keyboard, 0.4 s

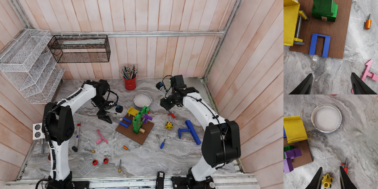R 121 705 511, -35 84 42, 76 -1 66, 27. L -174 773 458, 40 89 -20, -35 -5 -94, 65. Camera 858, 0 77 63, 100 1 0

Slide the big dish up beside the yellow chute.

R> a20 f39 w64 k3 q2 l1 L> a41 r60 s47 i4 q27 j1
